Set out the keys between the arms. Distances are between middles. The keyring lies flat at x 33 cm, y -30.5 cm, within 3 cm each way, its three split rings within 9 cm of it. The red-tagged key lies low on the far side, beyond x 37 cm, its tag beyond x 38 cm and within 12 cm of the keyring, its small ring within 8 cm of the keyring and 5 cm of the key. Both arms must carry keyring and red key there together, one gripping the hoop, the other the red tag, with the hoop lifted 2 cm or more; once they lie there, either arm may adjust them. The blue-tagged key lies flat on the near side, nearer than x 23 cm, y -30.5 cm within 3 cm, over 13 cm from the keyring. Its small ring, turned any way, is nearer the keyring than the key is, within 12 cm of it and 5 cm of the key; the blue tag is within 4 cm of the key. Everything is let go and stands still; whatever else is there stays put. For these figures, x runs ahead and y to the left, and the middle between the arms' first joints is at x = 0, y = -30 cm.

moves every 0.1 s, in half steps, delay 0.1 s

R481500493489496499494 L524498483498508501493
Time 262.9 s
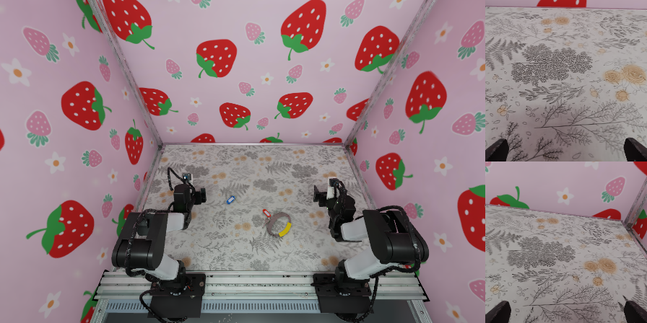C551 R595698366505524597599487498090 L440707371500550586600499501091

R461502486481492499494 L548496464495514503493
R445496481475488498500 L567494449495520503500
R444496484472488497493 L572490444495520503493
R450504484468492496493 L566496443493518506493
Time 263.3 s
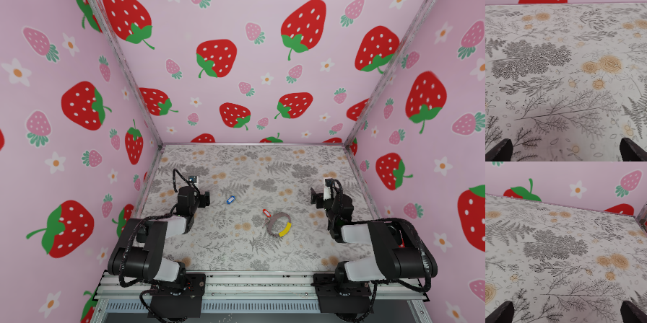C551 R589698364499532595599487505083 L449706366508552585600499492083

R452510484465494495500 L564502444489518507500
R469510485472498497500 L539506459491510506500
R471508485472498497494 L536506457491508506493
R467506486473498499494 L543508453489510507493
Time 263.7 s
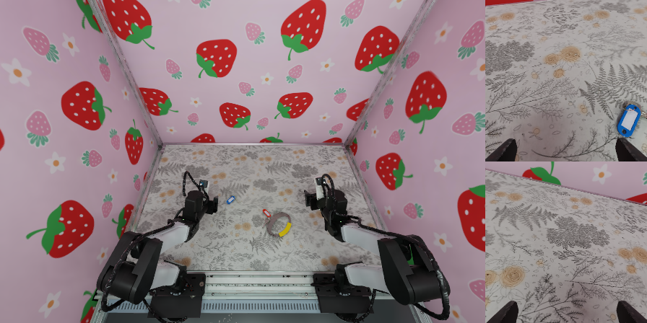C551 R581699361494545589598486514077 L461704358517554582598500479076

R455496485473494499500 L557506443489514507500
R466488490482496501500 L539504459493508504500
R468490488479498499493 L535506460493506506492
R465494485477498498493 L541506458491508506492
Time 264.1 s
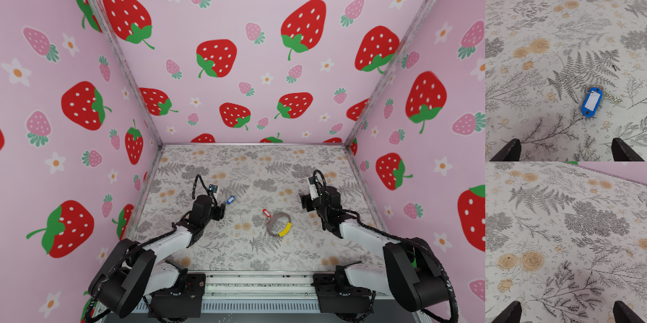C551 R574701359490557582597487521071 L471704351525557578595501469069

R452492484475494498500 L555504450491512506500
R466490488481498499500 L538498465495508505500
R469498485479498499494 L538492471497506505493
R465504485475498498494 L546488471497506503493
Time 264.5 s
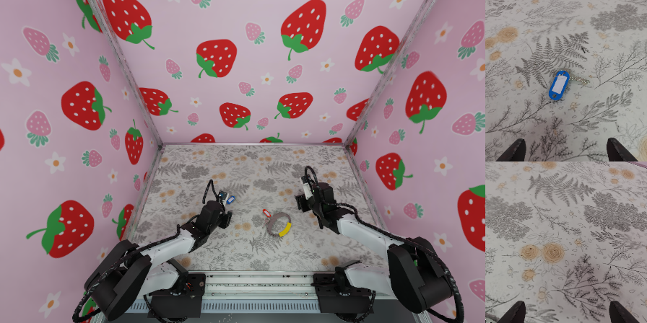C551 R567701356486565575595488528065 L480707343531562572591503459062

R454504483470494498500 L563482465497510503500
R464500489477498498500 L545482476499506502500
R467502484477498498493 L541488477499506502493
R464506481474496497493 L546496471495506505493
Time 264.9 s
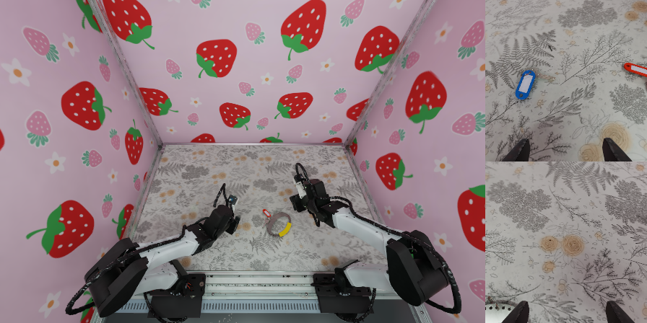C551 R560702354484574565594491533059 L489705336537564568587502450055

R453506479470494498500 L563496463495512505500
R463502485477496498500 L550492476497508505500
R462504481477496498494 L544492480497506505494
R459508478473494499494 L550496476497506505494
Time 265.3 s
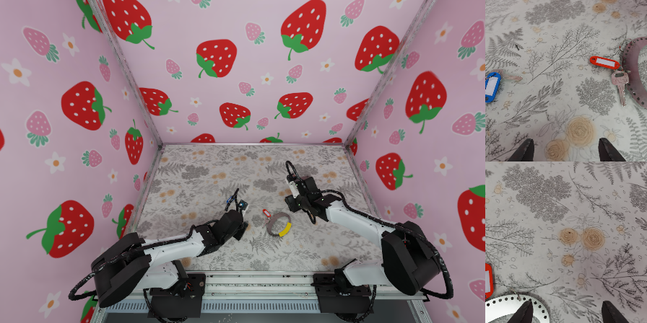C551 R554703352483581556592493538053 L499705330542566562581502442049

R448508477469492500500 L565496466495512505500
R460502482475494500500 L549496475497508503500
R461504477475494498500 L548496479497506503500
R458508474472492497500 L556498477497508505500
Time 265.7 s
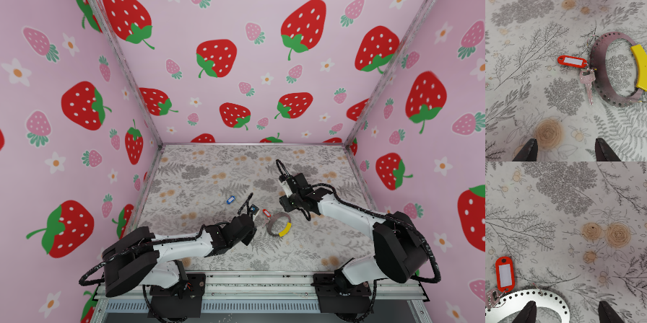C551 R547705350481587545591497542049 L509706324546569556576502435045

R448510475468490498500 L572500468495514505500
R461508477475492498500 L554498477499510504500
R464510474473494499500 L553502482497510503500
R461510471470492498500 L557506481497512503500
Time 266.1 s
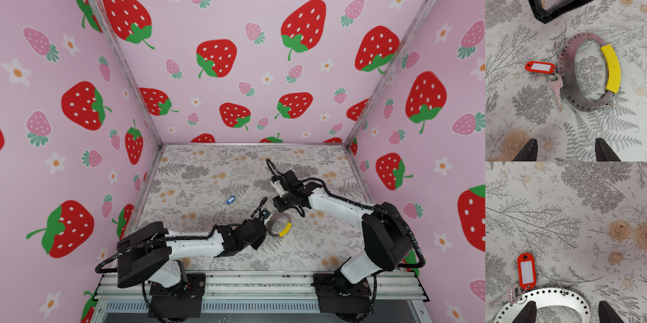C551 R540707348480592534588502547049 L518706319549571550570502429045

R455510473470492498500 L569508478495514503500
R460510473472492497500 L562504477495514503500
R469510471474494497500 L552504484496512501500
R474510474476494496500 L541506491497510503500
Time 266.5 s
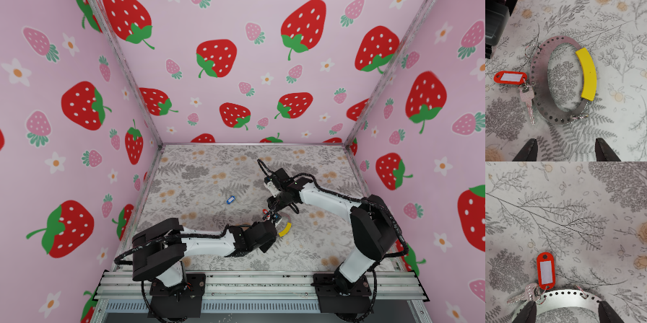C551 R534709346480595523586506551049 L528708316551573545565501424045

R477510475479494497500 L535510493497508503500
R479508477481496497500 L533508493499508502500
R484504477483496498500 L530504494499508502500
R484502479483496498500 L526502495499508502500
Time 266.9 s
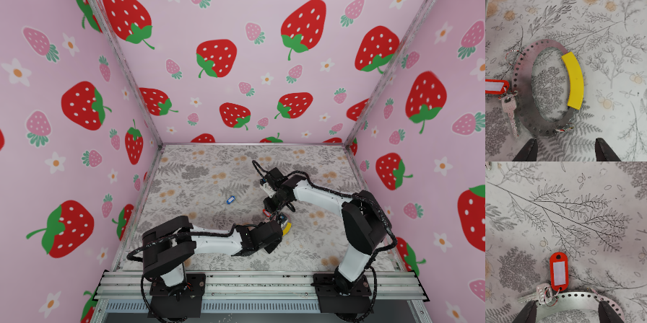C551 R531711345480597515585509552049 L533710315552575542563500422045

R485502481485498498500 L526500495501508502500
R485502483485496498500 L524502496501508502500
R485504481485496498500 L521506494501508502500
R491502482487498497500 L517504495501506502500
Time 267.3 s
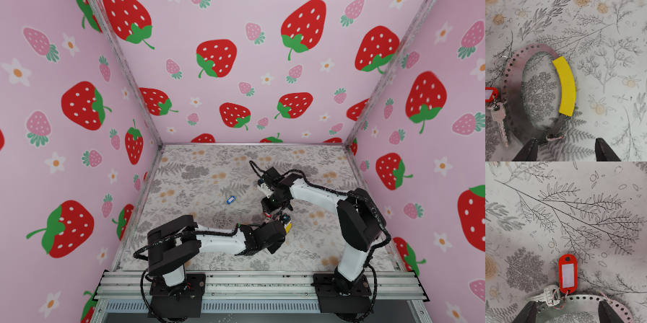C551 R528712344480597510584512553049 L536710315553575540561500420045

R495500483489498497500 L514500498
R498498484491498496500 L512494499
R498496486493500498500 L510494499
R497496488493500498500 L510496499
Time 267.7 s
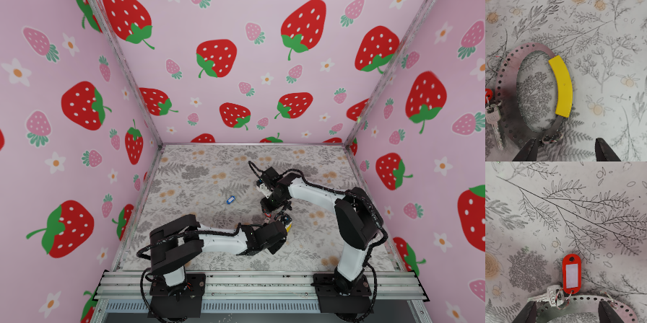C551 R528712344480598508584513553049 L536711314553576539560499420045

R498496486493500498500 L510496499
R498496486493500498500 L510496499
R498496486493500498500 L508496500
R499496488493500498500 L508496500
R499496488493500498500 L508496500
R497498490495500497500 L506498500
R497498490 L506498500
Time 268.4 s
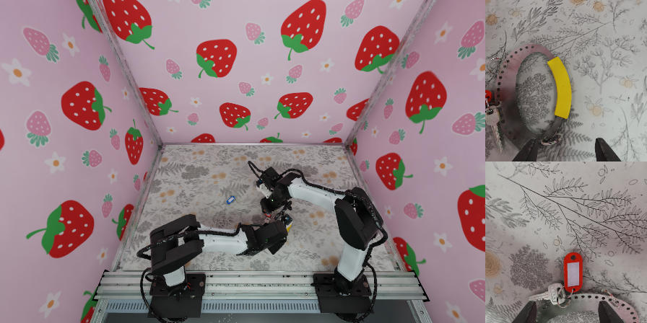C551 R528712343480598507584513553049 L537711314553575539559500420045

R498498492 L506498500
R500498494 L504498501
R500498494 L504498501
R500498494 L504498501
R500498494 L504498501
R501498496 L504498499
R501498496 L504498501
R500498494 L504498501
R500498494 L504498501
R500498494 L504498501
R500498494 L504498499
R500498494
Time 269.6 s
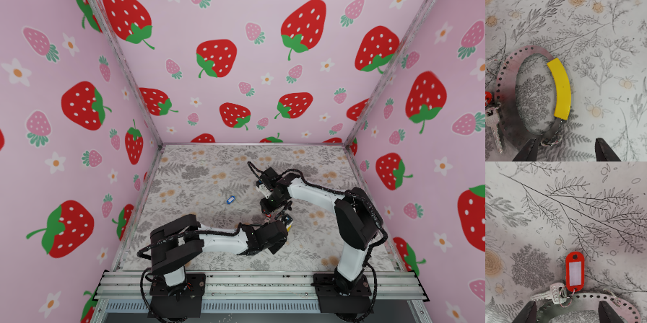C551 R527712343480598507584513553049 L537710314553575539559500419045

R501498496
hold
hold
hold
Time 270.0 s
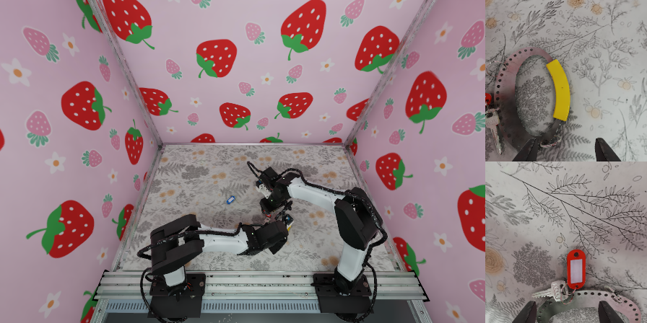C551 R527712342481598506584513553049 L538710314554575539559500419045

hold
hold
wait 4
R502520506500498500500 L510520516
R502538514500496500500 L523540531500502500500
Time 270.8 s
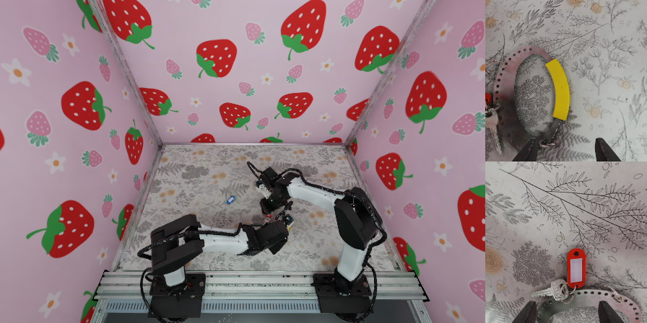C551 R527712342481598506584513553049 L538711314553575539559500419045

R503554520500494500500 L533554545
R506562523501492502500 L537554552
R507554517501492502500 L532532541502502491500
R509546510 L528518526503502489500
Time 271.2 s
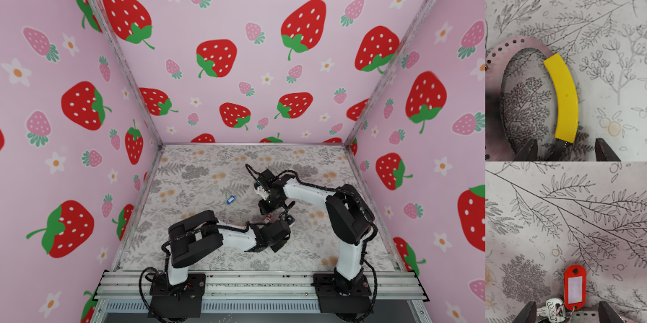C551 R526719344482598504583513555049 L540722319549579537558502418045

R509538502 L520506513503502489500
R509532495 L513506509503502489500
R511528495 L506508507502500491500
R513528493 L497512505
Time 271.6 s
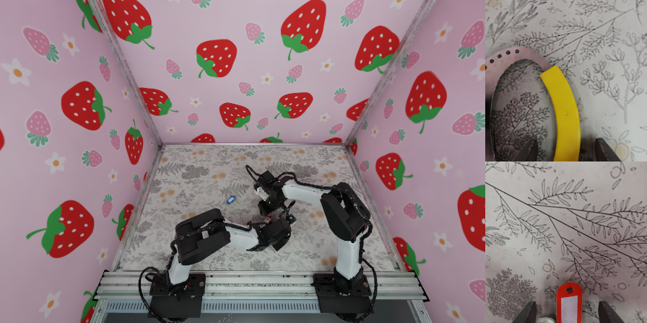C551 R526723345481598505582513555049 L543723320553576537557501418045

R514526492 L492516502
R516526490 L488518501
R516524490 L488518501
R516526490 L485520500
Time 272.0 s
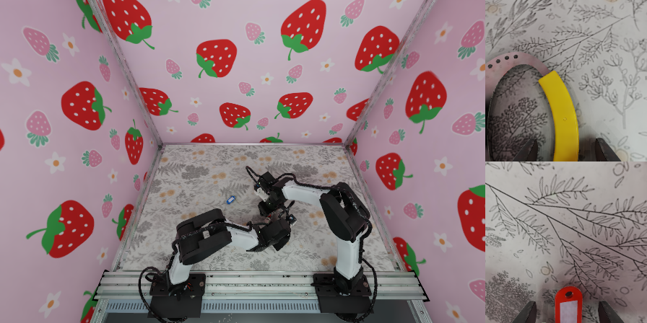C551 R526724345481598505582513556049 L544723320555575538557501418045

R516526490498498501460 L485520500499500502460
R516526490498498501460 L485520500497500503460
R513524486496498501470 L485520500497500503476
R515522486496498499480 L485520500497498503481
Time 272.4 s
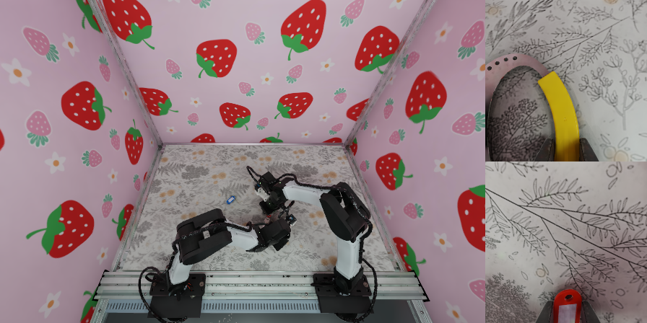C551 R527724346480598506582513555021 L544723321555574538557501418020

R513522486496498499480 L485520500497498503481
R513522486496498499480 L484520500497498503481
R500500494 L491498498
R488478501 L499474496
R486452504 L501442496
R486428508 L501412498
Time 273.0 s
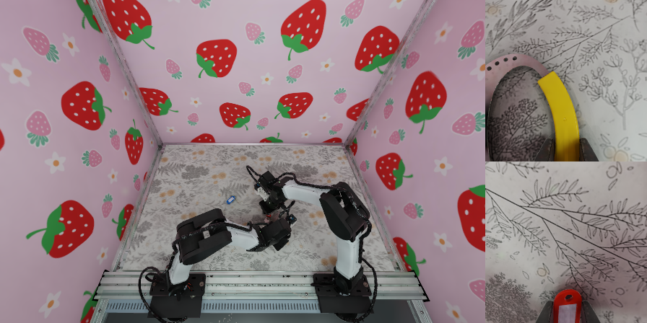C551 R526723347481598505582513555021 L544723321554576538556501417020

R495446497 L499416498
R501468489 L499436498498498494490
R505484486 L495468497
R504486491 L495486497
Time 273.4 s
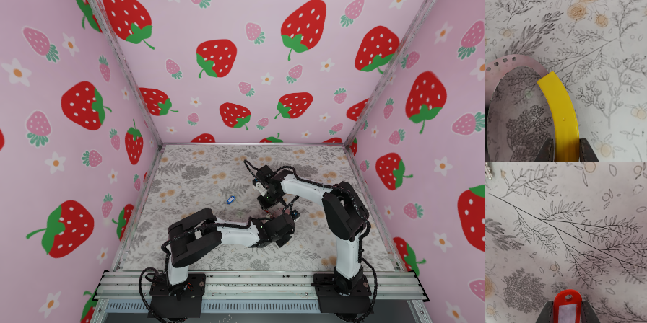C551 R525717348482598504582513555021 L545714321553576538556502417020

R501484496 L499482498
R499484496 L502480499500498494490
R499484498 L502480499500498494490
R499484498 L502478501500498494490
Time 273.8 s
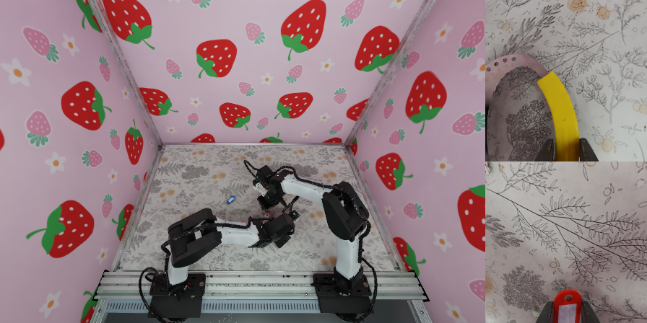C551 R525717347482598503582513555021 L544715320552577537556502417020

R499484498 L502478501500498494490
R499484498 L502478501500498494490
R499484498 L502478501500498492490
R499484498 L502478501500498492490
R499484498 L502478501500498494490
R499484498 L502478501500498494490
R499486498 L502478501500498494490
R499488498 L503478503500498492490
R499492498 L503478503500498492490
R499492498 L505480503500498494490
R499492498 L502484501500498494490
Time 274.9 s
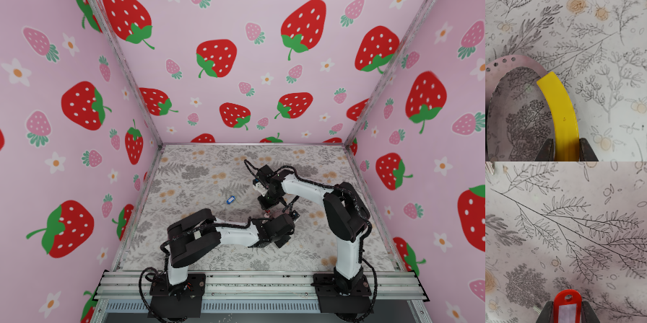C551 R525716347481598504582513555021 L544714320552577537556502417020

R499494498 L502484501500498494490
R499494498 L503484503500498494490
R500496500 L502486501500498494490
R500496500 L502484501500498494490
R500496500 L502484501500498494490
R500496500 L502484501500498494490
R498476523503506503490 L494462522500510494490
R494458547502516508490 L482440542500522494490
R490448573503522512490 L472430559501534496490
R492454587501528512490 L465434571501540498490
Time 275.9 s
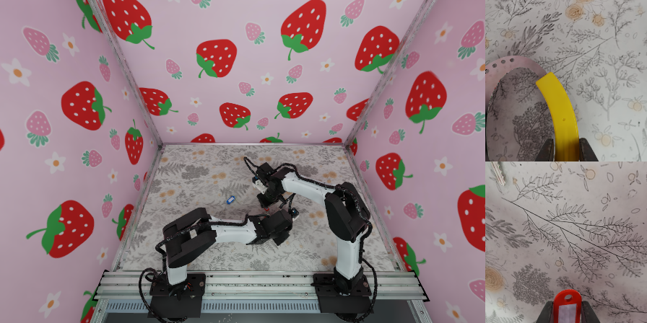C551 R523711350479598506583515554021 L543710323555576534553500415020

R504484571495526505490 L474454550502542499490
R505516567490526503490 L470476541501548502490
R503528567488524503490 L465488540499552502490
R500528564490522503490 L469490537500546500490
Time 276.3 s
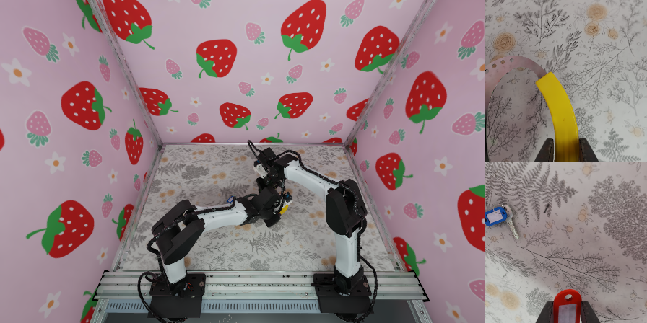C551 R521703363473595513588519544021 L537703335560576526540500408020

R503530574493524504490 L467498548499546498490
R502536576495526503490 L469518546498550501490
R501540572495524503490 L471530539496548501490
R499548573494526502490 L460546537494546502490
